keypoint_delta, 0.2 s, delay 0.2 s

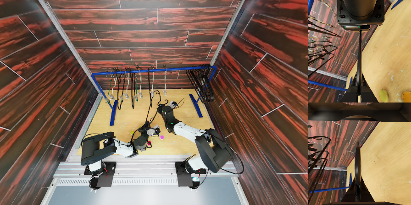R 49 618 459, -24 29 93, 50 86 -14, 4. L -51 653 324, 16 2 99, 50 86 -10, 2. Camera 796, 0 79 62, 100 0 0

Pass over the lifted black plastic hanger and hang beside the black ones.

R500501500502506500497498501 L493498470499515501476482503
